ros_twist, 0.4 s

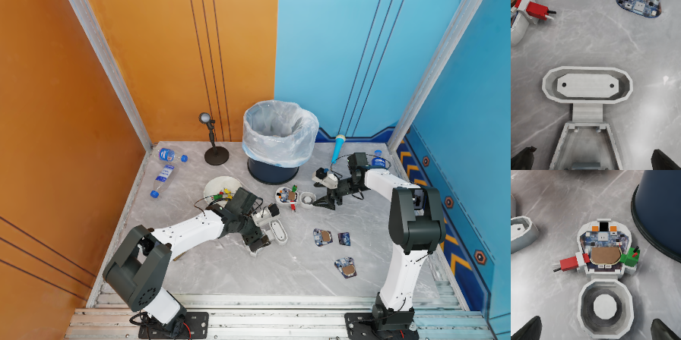R 418 -165 76, 15 76 -63, 98 -21 -2, 83. L 267 41 74, 19 -53 -83, -92 -38 3, 89. Camera -123 51 882, 63 1 -77, 1 -100 -1

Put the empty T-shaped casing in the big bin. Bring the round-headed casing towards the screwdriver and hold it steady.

right_twist: {linear: {x: -0.017, y: 0.002, z: -0.066}, angular: {x: -0.06, y: 0.10, z: -0.01}}
right_gripper: {position: 0.083}
left_twist: {linear: {x: 0.000, y: 0.001, z: 0.000}, angular: {x: 0.00, y: 0.01, z: 0.00}}
left_gripper: {position: 0.090}
